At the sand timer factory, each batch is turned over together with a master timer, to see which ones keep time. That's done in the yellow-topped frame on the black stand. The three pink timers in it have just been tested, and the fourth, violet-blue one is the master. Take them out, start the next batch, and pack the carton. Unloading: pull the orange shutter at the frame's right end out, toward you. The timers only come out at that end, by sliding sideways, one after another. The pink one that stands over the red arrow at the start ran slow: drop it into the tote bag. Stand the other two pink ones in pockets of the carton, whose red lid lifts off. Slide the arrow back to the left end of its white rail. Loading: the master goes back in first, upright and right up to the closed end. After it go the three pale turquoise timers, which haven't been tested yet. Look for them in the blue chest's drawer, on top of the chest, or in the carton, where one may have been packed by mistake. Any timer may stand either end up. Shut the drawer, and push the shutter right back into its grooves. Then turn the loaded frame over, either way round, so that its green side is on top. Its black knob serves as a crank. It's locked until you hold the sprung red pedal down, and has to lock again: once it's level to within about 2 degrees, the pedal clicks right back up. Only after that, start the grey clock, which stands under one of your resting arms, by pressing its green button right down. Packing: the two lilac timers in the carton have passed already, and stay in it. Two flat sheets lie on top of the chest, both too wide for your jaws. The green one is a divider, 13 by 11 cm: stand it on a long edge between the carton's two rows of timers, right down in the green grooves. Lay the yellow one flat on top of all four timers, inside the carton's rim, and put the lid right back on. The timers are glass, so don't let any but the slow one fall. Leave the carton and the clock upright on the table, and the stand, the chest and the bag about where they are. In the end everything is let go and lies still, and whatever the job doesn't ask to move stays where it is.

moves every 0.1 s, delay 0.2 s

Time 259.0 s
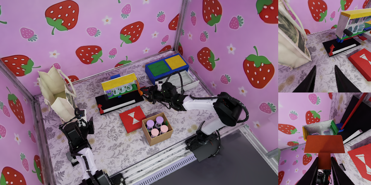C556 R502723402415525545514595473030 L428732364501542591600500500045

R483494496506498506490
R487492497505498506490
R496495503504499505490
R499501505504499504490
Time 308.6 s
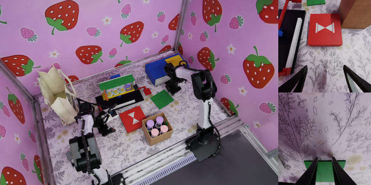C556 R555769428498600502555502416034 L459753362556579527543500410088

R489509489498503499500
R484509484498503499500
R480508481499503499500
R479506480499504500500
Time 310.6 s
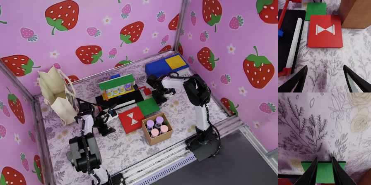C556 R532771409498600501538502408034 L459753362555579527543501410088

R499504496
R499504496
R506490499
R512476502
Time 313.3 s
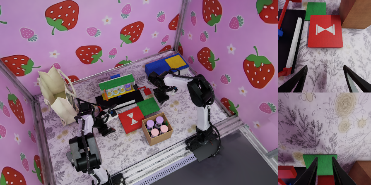C556 R534762406501600499545499411034 L459753362555579527543501410088

R492468489502470502500
R493472490501469502492
R493473490501468502492
R493474491502468503484
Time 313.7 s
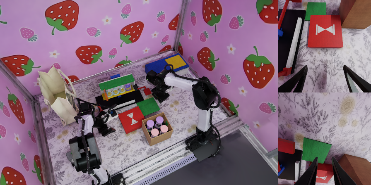C556 R531752402499600501567501426032 L459753362555579527543501410088

R492474491502468503484
R492475491502469503487
R491475492502469504490
R491477492501469504493
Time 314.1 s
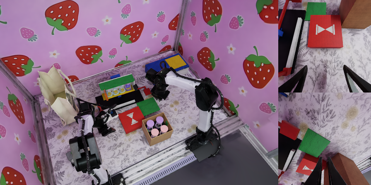C556 R530746401497600501586503448012 L459753362555579527543501410088

R491477492501469504500
R490478492501468505500
R490479491501468505500
R490480491501468505500
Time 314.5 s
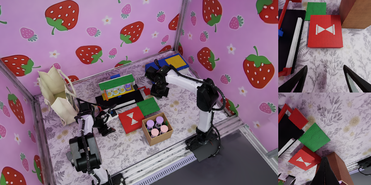C556 R529741400496600502596505474000 L459753362555579527543501410088

R490480492502468505500
R490482492502468506500
R490482492501469506500
R489483492501469506500
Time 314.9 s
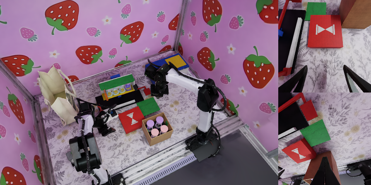C556 R527737399494600501600506502000 L459753362555579527543501410088

R488483493502469506500
R488486492502468506500
R488488492501468506500
R488488492501468506500
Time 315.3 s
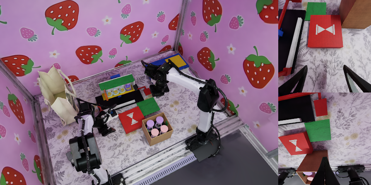C556 R526734398492600501595507530000 L459753362555579527543501410088

R487489492501468507500
R487491492501468506500
R487493492501468506500
R486494492502469506500
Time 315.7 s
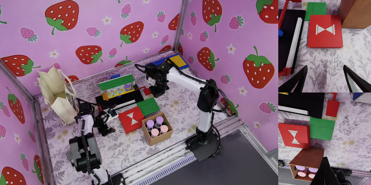C556 R526733397491600500583508555000 L459753362555579527543501410088

R485497492501469506500
R485499492501469506500
R485501492501468507500
R484504492501468507500
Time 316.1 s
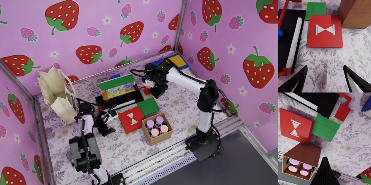C556 R524732396489599498564508576000 L459753362555579527543501410088

R483508492501468507500
R483512491501468506500
R483515491501469506500
R482519491501469506500
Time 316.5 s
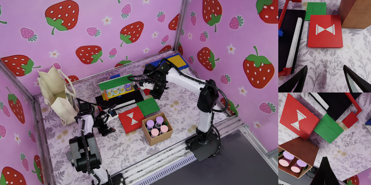C556 R523733395488599497540508591000 L459753362555579527543501410088

R482522491501469506500
R480526491501469507500
R479529491501469507500
R477535491501469507500
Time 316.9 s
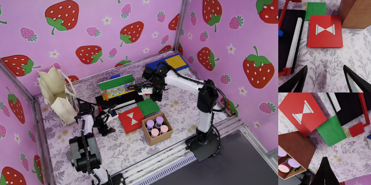C556 R522737393488599496514506599000 L459753362555579527543501410088

R476540490501469507500
R478545488500472507500
R480545487500476506500
R481538488499480506500
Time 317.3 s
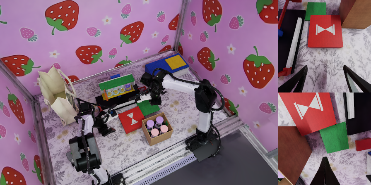C556 R519747391487599495486504599000 L459753362555579527543501410088

R484532490499486505500
R487528490498490504500
R490525490497494503500
R491521490497495503500
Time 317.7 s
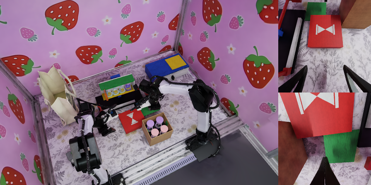C556 R517758389488599493469503595000 L459753362555579527543501410088

R492519491497496503500
R493517492497497503500
R493516492496498502500
R493516492496498502500
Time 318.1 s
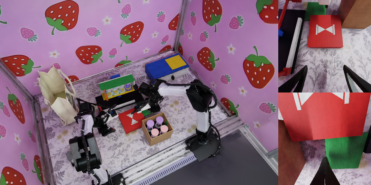C556 R517763388488599493467503594000 L459753362555579527543501410088

R494516491496498502500
R495516491496498502500
R495514491496498502500
R494511491497498502500
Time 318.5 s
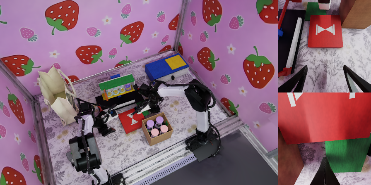C556 R517766388489599493466503594000 L459753362555579527543501410088

R494509491497498502500
R494508492497498502500
R494507492496498502500
R494507493496498502500
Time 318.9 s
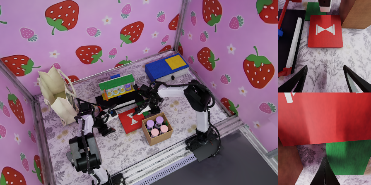C556 R517768387489599493466503594000 L459753362555579527543501410088

R495506492496499501500
R497504494497499501500
R498501496
hold
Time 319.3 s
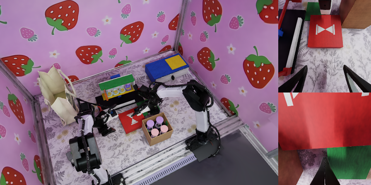C556 R516769386488599491465504594000 L459753362555579527543501410088

hold
hold
hold
hold
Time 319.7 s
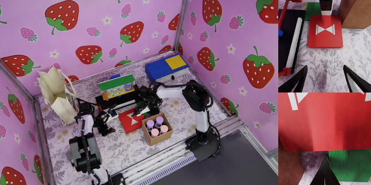C556 R516769385487599489465505593000 L459753362555579527543501410088

R500501501502500501500
R500503502503500501500
R500504502505500502500
R498502503506500502500
R499501503505500502500
R499501503504500501500
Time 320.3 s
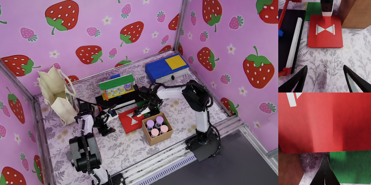C556 R516770385487599490465504593000 L459753362555579527543501410088

R499501504505501501500
R498501505506501501500
R498501506507501502500
R497500507507501502500
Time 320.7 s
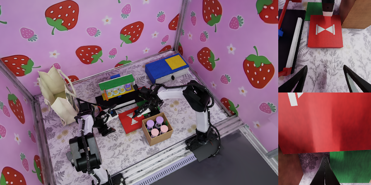C556 R516770385486599492464502593000 L459753362555579527543501410088

R497500508507501503500
R496500509507502503500
R496500510508502503500
R495500511508502503500
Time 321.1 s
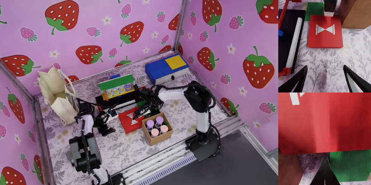C556 R516770385484599496463498593000 L459753362555579527543501410088

R495500511508502503500
R496500511508502503500
R497500510507502502500
R498500509505502501500
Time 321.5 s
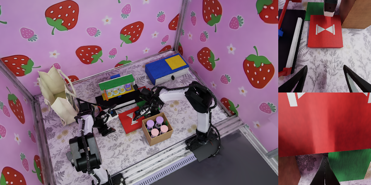C556 R515770386482598500463494593000 L459753362555579527543501410088

R498500508504502501500
R500500507503502500500
R500500506503502500500
R500500505
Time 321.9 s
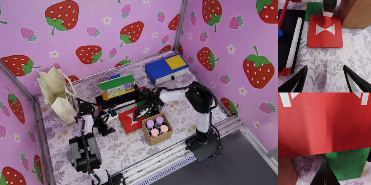C556 R515770387481598503463490592000 L459753362555579527543501410088

R500500504
R500500504
R500500504
R500500504
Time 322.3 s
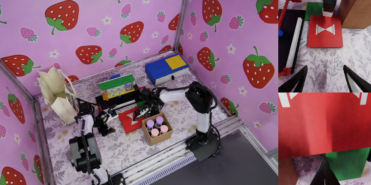C556 R515770387481598503464490593000 L459753362555579527543501410088

R500500504
R500500504
R500500504
R500500504
R500500504
R499500506505501501500
R499499508507501502500
R498498509509501503500
R497497510510501503500
R497497510508501503500
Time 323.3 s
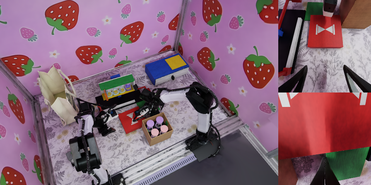C556 R515770387480598505464487592000 L459753362555579527543501410088

R497497510507501502500
R497495510505501502500
R497494509505501502500
R497491509505501502500
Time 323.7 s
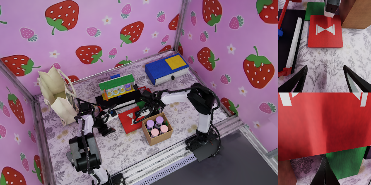C556 R515770387479597510464483592000 L459753362555579527543501410088

R496489509506501502500
R496487510506501503500
R496484510506501503500
R496482511505501503500
R495479511505501503500
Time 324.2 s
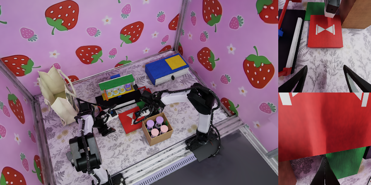C556 R515770387479597511463482591000 L459753362555579527543501410088

R494476511505501504500
R493473512505501504500
R491471512505501505500
R490470512504501505500
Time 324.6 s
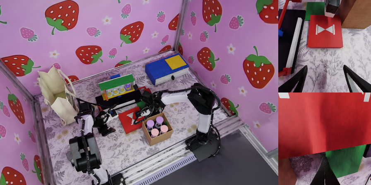C556 R516770388481597512463481591000 L459753362555579527543501410088

R493472509502500504500
R495474507
R497474506
R497474506
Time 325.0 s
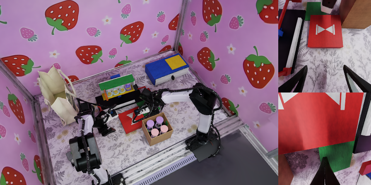C556 R514766391479596517465477591000 L459753362555579527543501410088

R497473506
R497473506
R496473506
R496474506
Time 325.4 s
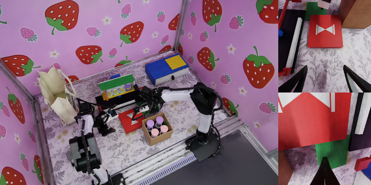C556 R513763392479596517466476591000 L459753362555579527543501410088

R496474506501499503500
R497475507501499503500
R497475507502498503500
R496473509503498503500
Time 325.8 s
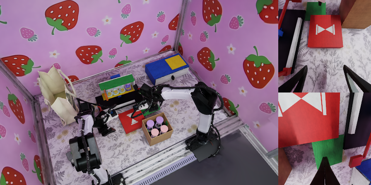C556 R512759394478596518466476591000 L459753362555579527543501410088

R495472510503498504500
R495472511503499504500
R496473511503499504500
R496473510504498504500
